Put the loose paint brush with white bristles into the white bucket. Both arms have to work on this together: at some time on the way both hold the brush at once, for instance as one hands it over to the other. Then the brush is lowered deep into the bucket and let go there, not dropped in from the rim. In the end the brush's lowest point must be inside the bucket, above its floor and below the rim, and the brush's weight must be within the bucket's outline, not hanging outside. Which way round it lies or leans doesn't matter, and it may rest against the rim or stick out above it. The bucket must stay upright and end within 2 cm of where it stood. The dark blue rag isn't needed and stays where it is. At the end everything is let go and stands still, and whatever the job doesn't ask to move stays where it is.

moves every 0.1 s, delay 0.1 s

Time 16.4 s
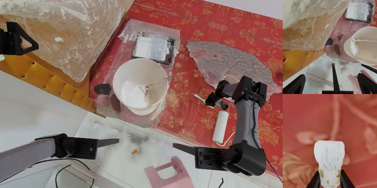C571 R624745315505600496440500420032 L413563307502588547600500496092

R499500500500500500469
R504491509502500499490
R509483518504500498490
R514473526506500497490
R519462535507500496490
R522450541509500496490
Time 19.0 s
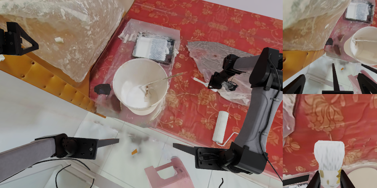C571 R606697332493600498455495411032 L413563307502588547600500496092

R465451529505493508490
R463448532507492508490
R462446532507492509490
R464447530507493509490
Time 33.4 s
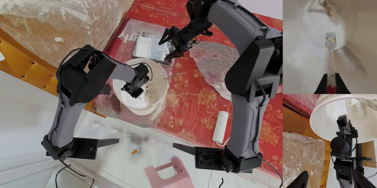C571 R517615341431572490531516406075 L481681311500600497573498431014

L489531491498499504490
L488525490497499504490
R499498501 L489520491498499504490
L492516494499499503490
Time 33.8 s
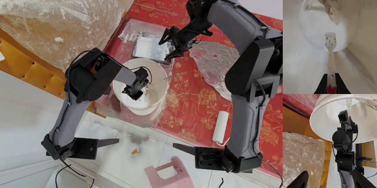C571 R517615341431572490531516406075 L480688310500600497573498431014

L491517493499499503490
L490518491498499504490
L489517491497499504490
L490515491497499504490
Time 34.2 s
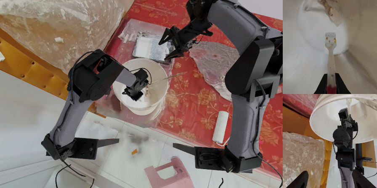C571 R517615341431572490531516406075 L480692310500600498573498431014

L491514492498499504490
L492513494498499504490
L492510495498499504490
L492508495498499504490
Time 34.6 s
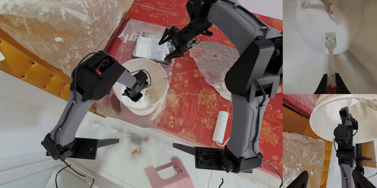C571 R517615341431572490531516406075 L480695309500600497573498431014

L492505495498499504490
L492505494498499504490
L492505494498499504490
L491505494498499504490
L492505494498499503490
L494503495498499503490
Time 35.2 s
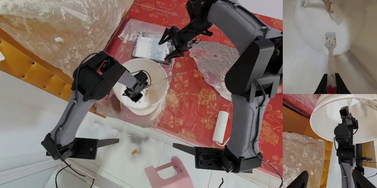C571 R517615341431572490531516406075 L479696309499600497573498431014

L495501496
L496500496
L497500496
L498500497
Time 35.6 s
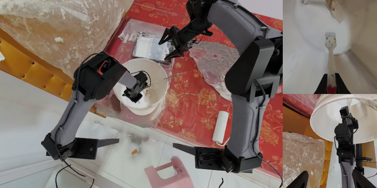C571 R517615341431572490531516406075 L478696309497600496573499432014

L498500498
hold
hold
hold
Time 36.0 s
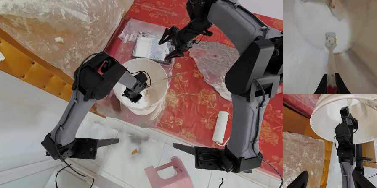C571 R517615341431572490531516406075 L478696308497600495573499432014

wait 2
L500500500500500500528
L500500500500500500528
L500500500500500500521
hold
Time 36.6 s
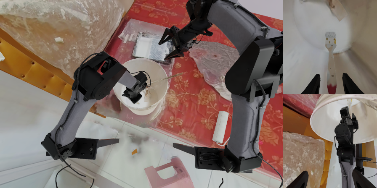C571 R517615341431572490531516406075 L478696308497600495573499432041

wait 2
L502493502501500499500
L505486505502500498500
L506473507503500498500
L508461509504500497500
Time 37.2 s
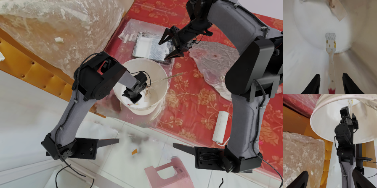C571 R517615341431572490531516406075 L478696308496600495573499432041

L508444510504500496500
L508433509504500496500
L504425504503500497500
L499422499
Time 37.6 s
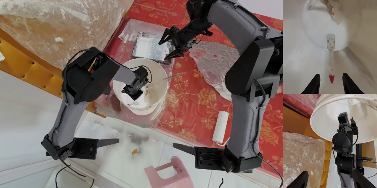C571 R517615341431572490531516406075 L480683311499600498573500432041

L495422493
L492424490498500501500
L490428488497500503500
L491430488496500503500
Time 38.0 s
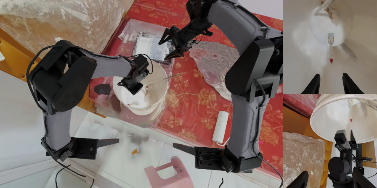C571 R517615341431572490531516406075 L480661311500600500574500432041

L494437492497500502500
L496443494497500502500
L496460494
L497474495
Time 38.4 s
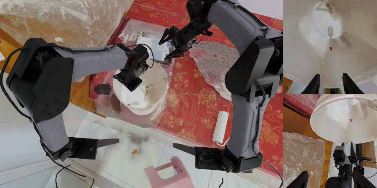C571 R517615341431572490531516406075 L479645310497600496574500433041

L497483495
L500484499
L502484502503501497500
L503484503503501496500
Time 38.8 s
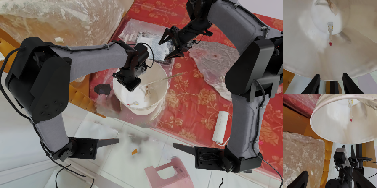C571 R517615341431572490531516406075 L477644308494600492574499433041

L503486503503501497500
L502491501502501498500
L501497500
hold
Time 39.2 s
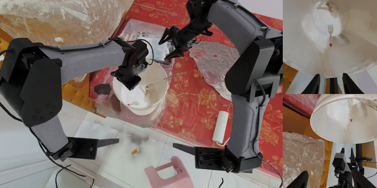C571 R517615341431572490531516406075 L478640309496600495574500433041

hold
hold
hold
hold
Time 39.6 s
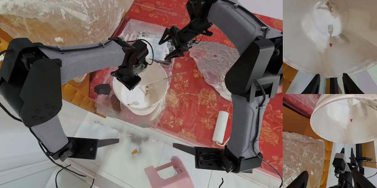C571 R517615341431572490531516406075 L478640309496600495574500433041

hold
hold
hold
hold
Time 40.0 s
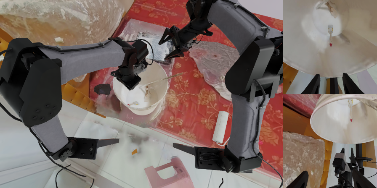C571 R517615341431572490531516406075 L478640309496600495573500432041

hold
hold
hold
hold
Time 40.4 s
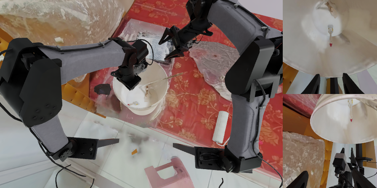C571 R517615341431572490531516406075 L478640309496600495573500432041

done
